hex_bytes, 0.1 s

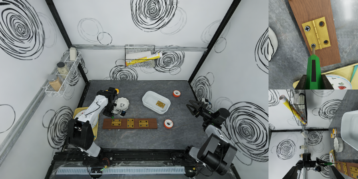R 401 649 421, -71 0 71, -2 100 -1, 49. L -155 762 390, 0 100 1, -28 1 -96, 21. Camera 900, 2 77 64, 100 -2 0

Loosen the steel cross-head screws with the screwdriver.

8008008008008008007408047FE8117F38037FDFFF
